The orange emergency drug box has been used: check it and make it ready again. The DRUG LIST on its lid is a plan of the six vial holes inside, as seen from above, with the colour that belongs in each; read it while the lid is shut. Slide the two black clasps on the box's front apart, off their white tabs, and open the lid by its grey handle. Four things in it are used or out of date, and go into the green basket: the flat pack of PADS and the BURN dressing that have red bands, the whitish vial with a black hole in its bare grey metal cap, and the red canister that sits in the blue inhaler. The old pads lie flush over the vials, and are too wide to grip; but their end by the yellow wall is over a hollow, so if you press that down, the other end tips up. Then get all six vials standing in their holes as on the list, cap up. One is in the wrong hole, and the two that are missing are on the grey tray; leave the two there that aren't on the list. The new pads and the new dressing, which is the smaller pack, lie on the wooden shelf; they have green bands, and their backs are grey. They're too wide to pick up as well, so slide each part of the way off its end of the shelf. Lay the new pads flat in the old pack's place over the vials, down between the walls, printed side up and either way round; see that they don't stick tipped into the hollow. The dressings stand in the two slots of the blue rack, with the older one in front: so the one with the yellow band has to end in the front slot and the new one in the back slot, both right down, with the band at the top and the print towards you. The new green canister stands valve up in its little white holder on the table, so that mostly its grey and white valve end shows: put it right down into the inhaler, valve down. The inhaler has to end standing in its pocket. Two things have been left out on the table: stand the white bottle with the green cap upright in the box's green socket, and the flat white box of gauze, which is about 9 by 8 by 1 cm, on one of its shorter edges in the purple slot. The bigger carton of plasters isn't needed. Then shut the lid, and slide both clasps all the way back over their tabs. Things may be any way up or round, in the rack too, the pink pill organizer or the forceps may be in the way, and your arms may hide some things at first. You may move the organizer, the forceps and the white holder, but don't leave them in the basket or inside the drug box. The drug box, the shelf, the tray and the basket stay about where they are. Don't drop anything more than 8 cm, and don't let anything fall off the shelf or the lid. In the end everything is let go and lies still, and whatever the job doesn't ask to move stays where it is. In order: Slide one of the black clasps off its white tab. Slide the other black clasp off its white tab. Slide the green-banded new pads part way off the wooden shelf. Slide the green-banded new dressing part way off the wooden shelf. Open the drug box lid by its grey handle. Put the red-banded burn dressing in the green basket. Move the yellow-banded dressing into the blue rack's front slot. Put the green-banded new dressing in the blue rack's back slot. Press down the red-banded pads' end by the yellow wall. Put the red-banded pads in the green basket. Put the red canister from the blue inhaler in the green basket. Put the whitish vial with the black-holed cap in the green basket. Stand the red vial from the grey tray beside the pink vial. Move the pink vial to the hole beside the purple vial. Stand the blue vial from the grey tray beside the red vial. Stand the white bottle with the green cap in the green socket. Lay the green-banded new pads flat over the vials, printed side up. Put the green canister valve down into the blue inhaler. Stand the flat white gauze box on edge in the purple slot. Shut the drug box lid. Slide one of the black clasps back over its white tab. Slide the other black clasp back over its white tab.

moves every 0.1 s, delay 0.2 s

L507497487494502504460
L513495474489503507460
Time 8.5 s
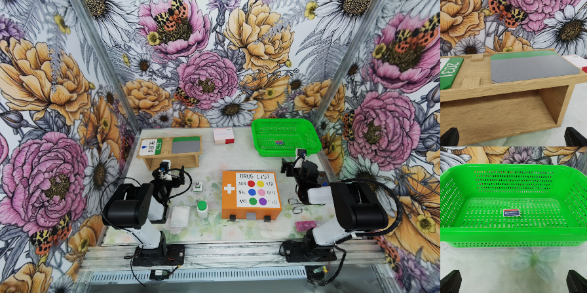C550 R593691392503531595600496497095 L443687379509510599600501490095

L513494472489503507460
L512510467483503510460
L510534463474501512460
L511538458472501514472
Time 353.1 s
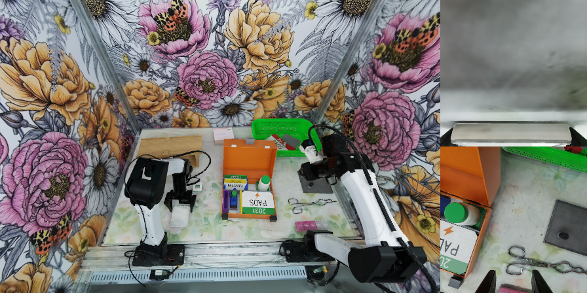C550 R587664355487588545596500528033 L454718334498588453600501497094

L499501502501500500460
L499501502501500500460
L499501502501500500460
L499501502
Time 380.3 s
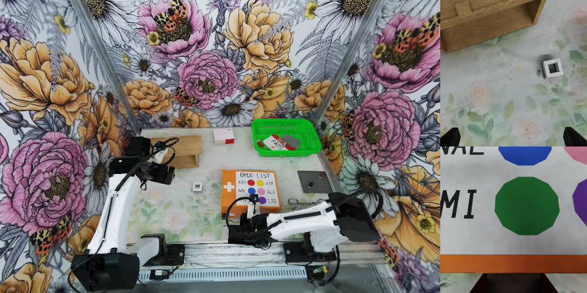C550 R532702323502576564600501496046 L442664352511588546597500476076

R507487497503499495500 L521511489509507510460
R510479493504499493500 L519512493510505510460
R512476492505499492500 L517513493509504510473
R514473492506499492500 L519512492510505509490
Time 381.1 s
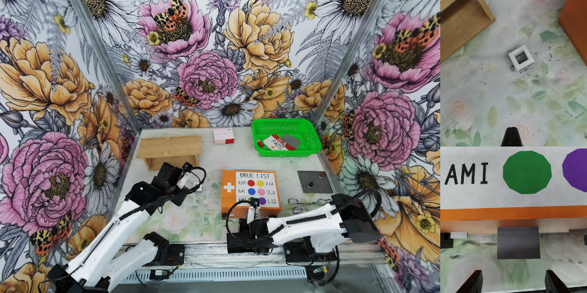C550 R531696314502579561600503494057 L463676338514584553582520447000

R511468490506498494500 L524511492511505506500
R515476492505494494500 L524511491511505506500
R521485495503491493500 L525510492511505506500
R525491497502488493500 L527510491511506505500
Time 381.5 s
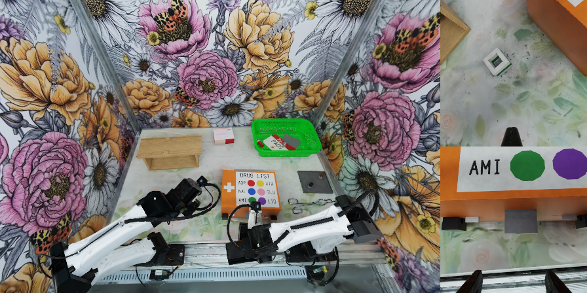C550 R530689308500580560600504495057 L473681332516581556573529438000

R533498502502485492500 L528513491511506506500
R539504506502482490500 L529513490511507505500
R540508509502480489500 L530512490511507505500
R541509513502479490500 L529511491511508504500
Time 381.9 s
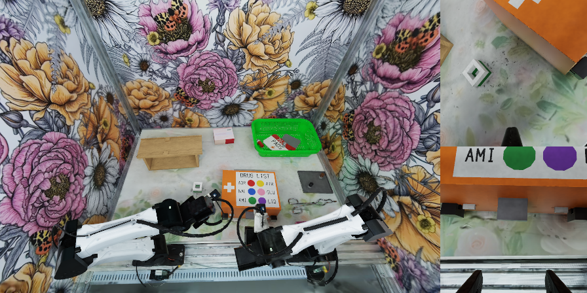C550 R537690305495582556600503504057 L484687326519579558559538429000

R541509516502479490500 L529512492511508503500
R542509518502480490500 L527513493510508503500
R542509522502480490500 L520515499508504502500
R540509523502481490500 L512515506506501501500
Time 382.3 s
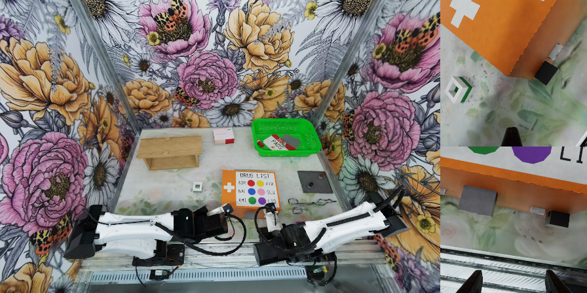C550 R549693307489585551598501520057 L493693320523577560547545424000

R537508522503482490500 L506514509505499501500
R530507518504483490500 L504511509505499501500
R525508515504485489500 L502505508505498501500
R522508514505487489500 L499502508504498502500
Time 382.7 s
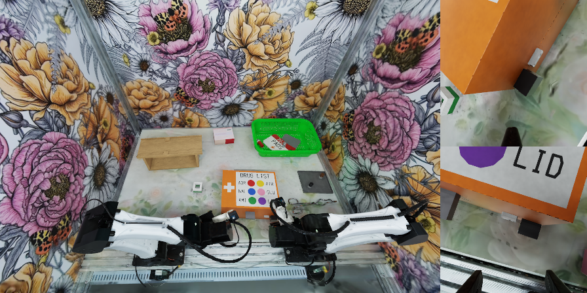C550 R559696313484587547595501530057 L497699320524576560544546423000

R519508514505489490500 L497499508504498502500
R516507512505490492500 L495499508504498503500
R514506511505491493500 L495500507504498503500
R513505510504492493500 L494500507504498504500
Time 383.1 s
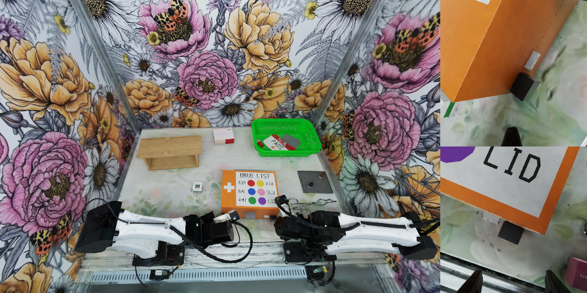C550 R564698315484588545593498536057 L497699320524576560545546423000

R513505511504493493500 L494500507504498504500
R513505511504493493500 L494500507504498504500
R511505509505493494500 L493500507504498504500
R508503507505493494500 L493500507504498504500
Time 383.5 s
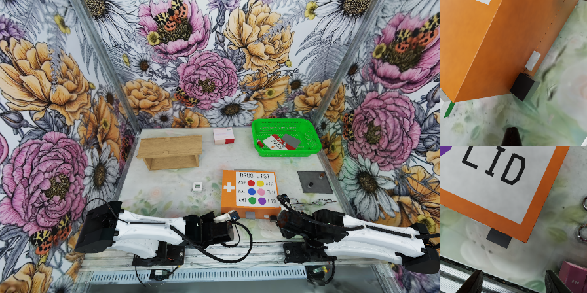C550 R567699317484588544592497538057 L497699320524576560545546423000

R506502506505494495500 L494500506504498504500
R506501506505496495500 L495501504503499503500
R506501506505497495500 L496500502
R507501506505498495500 L498499501
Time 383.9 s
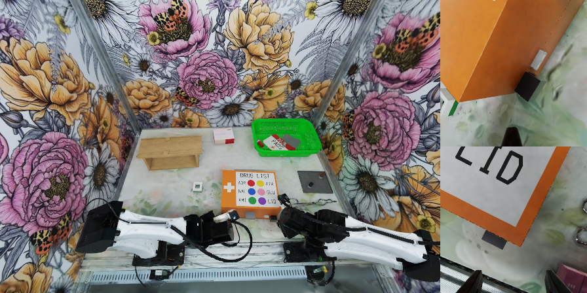C550 R567699317483588544591497542057 L496699321521575563544550425000

R506501506504499496500
R505500506504500497500
R504499505503500498500
R502499503
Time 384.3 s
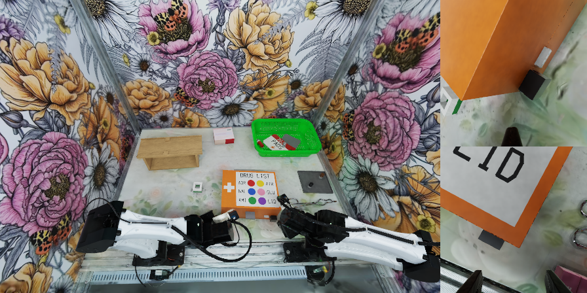C550 R568700318485588545590493544057 L496699322521574564544551426000

R501499502
hold
hold
hold
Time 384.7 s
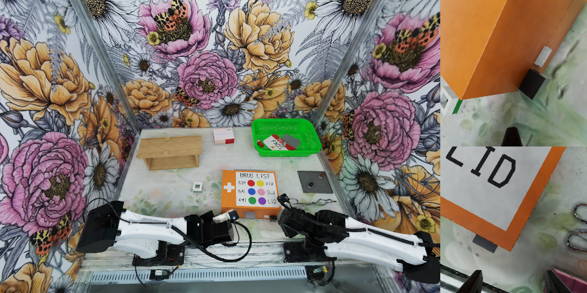C550 R569700319485587547589491544057 L495699322520574564544551426000

hold
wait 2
R500500499500500500495
R500500499500500500495
R500500499500500500494
